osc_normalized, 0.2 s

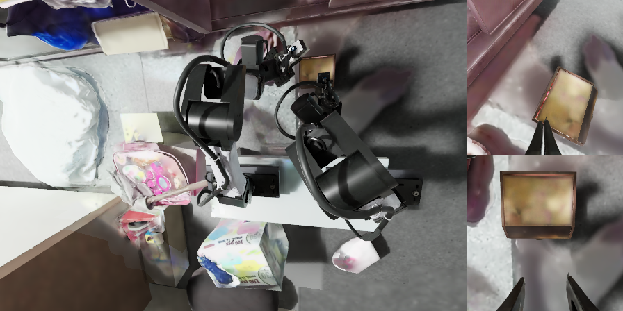R 222 -47 147, 36 -1 -93, 0 -100 1, 41. L 348 22 149, 23 -70 -68, -89 -43 14, 0. Camera 280 -3 958, -27 29 -92, -7 -96 -28

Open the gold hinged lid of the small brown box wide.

[-0.002, -0.005, -0.002, 0.000, 0.000, 0.000, 0.12, 0.004, 0.003, -0.001, 0.000, 0.000, 0.000, 1.00]
